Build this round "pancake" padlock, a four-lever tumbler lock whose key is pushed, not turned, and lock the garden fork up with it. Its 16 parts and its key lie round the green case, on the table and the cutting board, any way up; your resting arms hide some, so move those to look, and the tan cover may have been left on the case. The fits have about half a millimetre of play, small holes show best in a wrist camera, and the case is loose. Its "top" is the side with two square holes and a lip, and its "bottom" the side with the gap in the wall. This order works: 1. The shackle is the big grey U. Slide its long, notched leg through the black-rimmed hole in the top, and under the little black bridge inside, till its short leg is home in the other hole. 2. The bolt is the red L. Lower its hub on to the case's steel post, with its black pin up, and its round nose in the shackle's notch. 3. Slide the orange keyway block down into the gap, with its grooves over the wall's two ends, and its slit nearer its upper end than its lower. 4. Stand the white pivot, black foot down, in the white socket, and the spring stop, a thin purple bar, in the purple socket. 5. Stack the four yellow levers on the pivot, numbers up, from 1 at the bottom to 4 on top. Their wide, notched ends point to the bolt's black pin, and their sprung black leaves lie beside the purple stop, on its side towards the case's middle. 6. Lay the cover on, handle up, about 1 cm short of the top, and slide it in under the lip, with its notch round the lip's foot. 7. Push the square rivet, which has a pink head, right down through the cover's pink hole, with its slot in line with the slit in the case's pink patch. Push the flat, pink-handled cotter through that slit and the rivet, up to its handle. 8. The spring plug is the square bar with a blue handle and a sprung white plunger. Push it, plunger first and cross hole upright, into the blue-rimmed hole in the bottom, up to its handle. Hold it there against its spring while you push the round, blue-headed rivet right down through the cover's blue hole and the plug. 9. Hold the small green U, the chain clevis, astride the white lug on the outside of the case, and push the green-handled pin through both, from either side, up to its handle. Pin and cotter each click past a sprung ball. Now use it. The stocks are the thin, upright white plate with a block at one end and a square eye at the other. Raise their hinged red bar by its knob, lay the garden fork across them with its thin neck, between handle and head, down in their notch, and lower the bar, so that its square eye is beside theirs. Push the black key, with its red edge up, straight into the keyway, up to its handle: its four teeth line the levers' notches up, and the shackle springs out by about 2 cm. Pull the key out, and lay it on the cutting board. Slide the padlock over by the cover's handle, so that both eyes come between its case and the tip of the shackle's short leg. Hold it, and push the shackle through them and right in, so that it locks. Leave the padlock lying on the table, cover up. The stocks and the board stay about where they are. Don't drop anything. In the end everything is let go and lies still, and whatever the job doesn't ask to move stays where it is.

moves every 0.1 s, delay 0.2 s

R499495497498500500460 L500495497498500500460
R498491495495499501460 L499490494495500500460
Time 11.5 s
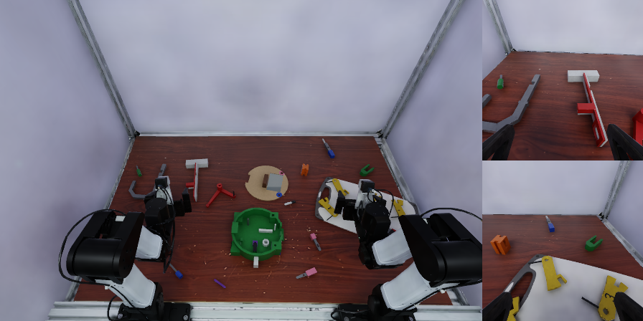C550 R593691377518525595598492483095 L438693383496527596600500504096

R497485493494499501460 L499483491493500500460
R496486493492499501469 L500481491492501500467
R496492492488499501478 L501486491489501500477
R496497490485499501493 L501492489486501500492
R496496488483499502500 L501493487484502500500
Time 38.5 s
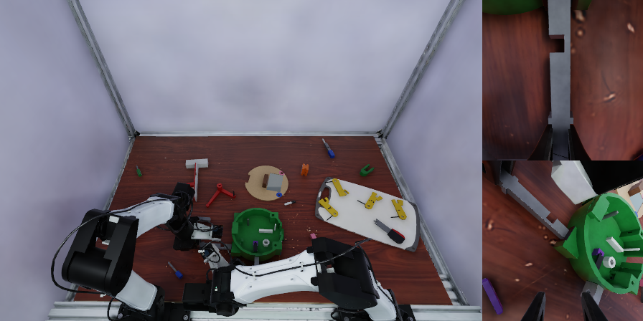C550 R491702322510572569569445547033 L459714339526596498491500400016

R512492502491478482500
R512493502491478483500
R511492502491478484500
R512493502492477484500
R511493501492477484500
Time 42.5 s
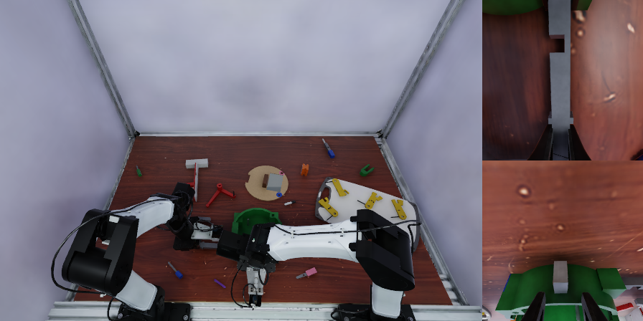C550 R506706324498595530400496504033 L459714339526596498491500400016

R502496498
R502496499
R501498499
hold
hold
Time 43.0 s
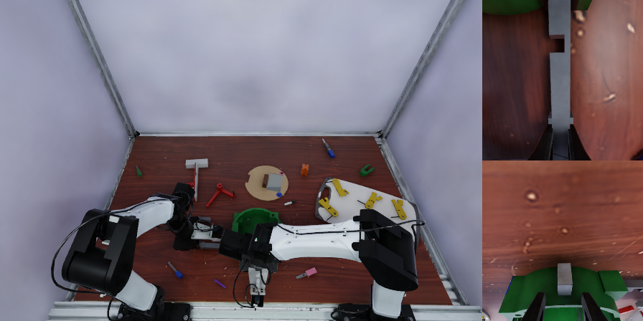C550 R507705324496596528400495504033 L459714339526596498491500400016

hold
hold
hold
hold
hold
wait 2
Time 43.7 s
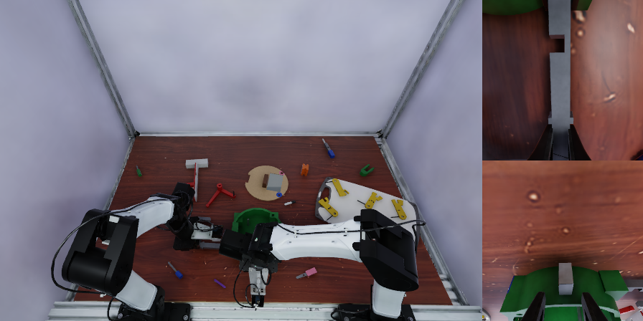C550 R507706323497596528400495504033 L459714339526596498491500400016

R498505500
R497508499499501500500
R497510499
R497513500
R497515501
R498517502
R497516503
R497514503
R497511503
R497508502
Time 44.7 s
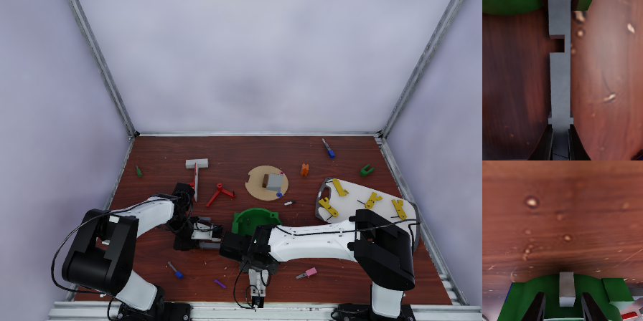C550 R507709324497596527400496504033 L459714339527596498491500400016

R498507502
R498507501
R499506501
R499504501
R500502500
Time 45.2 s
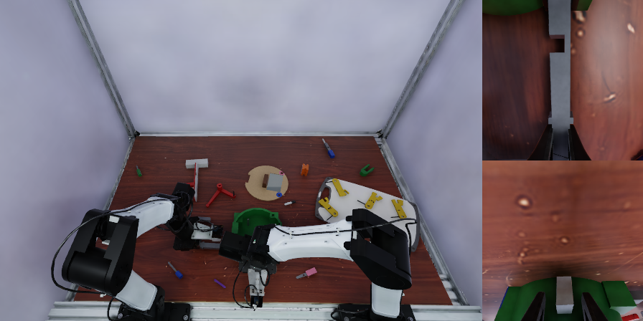C550 R507710324497596527400496505033 L459714339527596498491500400016

hold
hold
hold
hold
R500500500500500499467
R500500500500500499467
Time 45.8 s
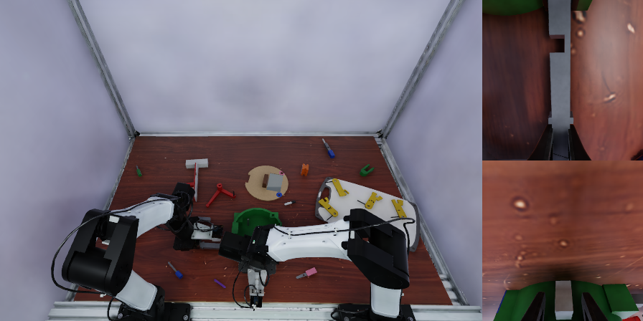C550 R506711324497596527400495505033 L459714339527596498491500400016

R500500500500500500487
R500500500500501500487
R500500500500501500487
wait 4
L504499500
R500501500 L508499499
L511499499
L513499499
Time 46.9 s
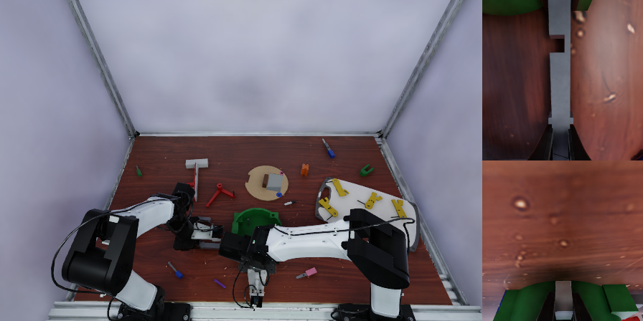C550 R506711324497596527400496504014 L460714339527596498491500400016

L512499498
L512499498
L512499499499498499490
L512499499
L513499499
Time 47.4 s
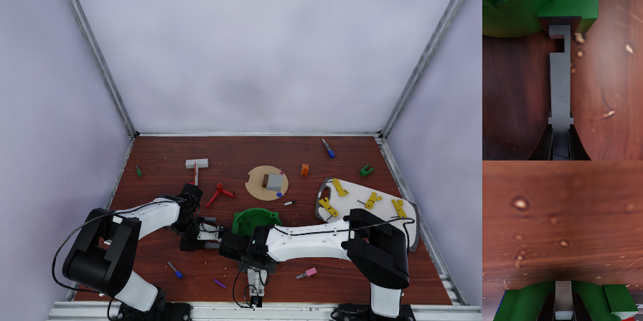C550 R506711324497596527400496504014 L464714339527596499491501400016

L513498499
L513498500
L512498500
L513497500
L512497500
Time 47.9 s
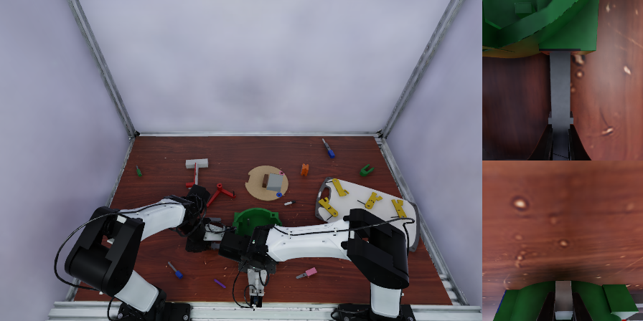C550 R506711324497596527400496505014 L469715338528596499492501400016

L512497500
L512497501
L513497501
L513498501500501501490
L513498501
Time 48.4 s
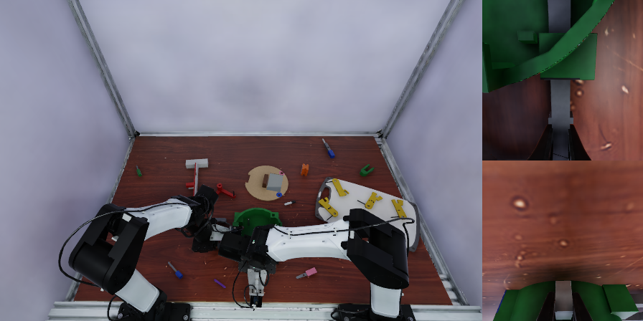C550 R506711324497596527400496505014 L474715338528596499492501400016

L512498501
L508497501
L507497501
L507498501
L507498501
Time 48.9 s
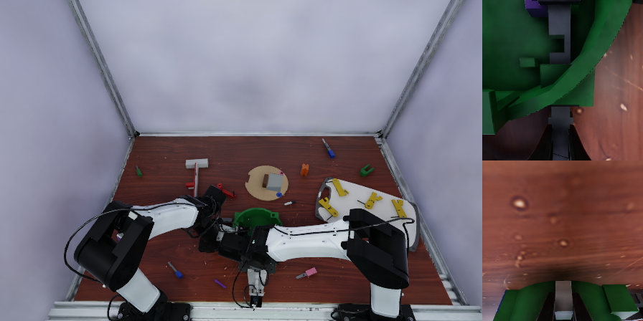C550 R506711324497596527400496505014 L478715338528596499492501400016

L508498501
L508497501
L508497501
L505498501
L503498501
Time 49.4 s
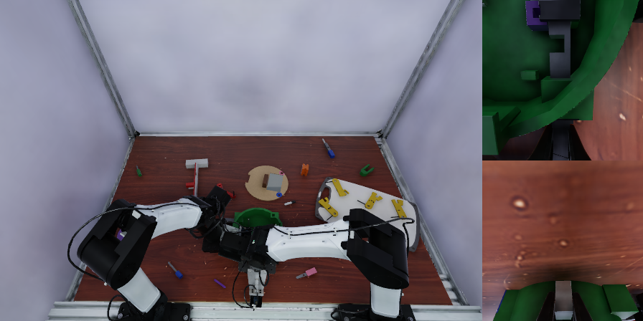C550 R506711324497596527400496505014 L481715338528596498492501400016

L501498501
L501498501
L501498501
L501498501
L500498501
L500498501
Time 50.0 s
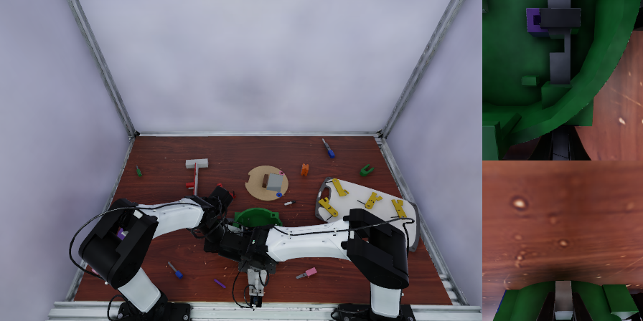C550 R506711324497596527400496505014 L482715338528596498492501400016

L500498501
L500498501
L501498501
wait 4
L500499501500500500514
L500499501500500500512
L500499500500500500511
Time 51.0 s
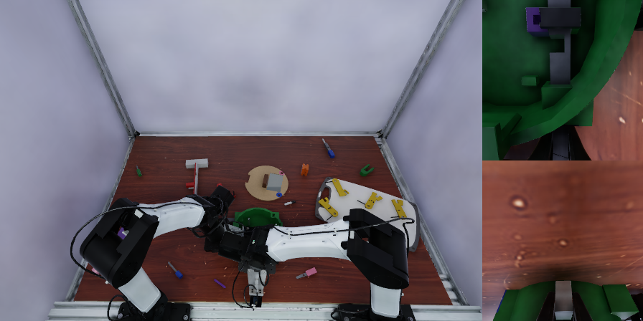C550 R506711324497596527400495505014 L482714338527596498491501400016

L498503497
L497504496
L497504496
L497504496
L497504496
L497503497
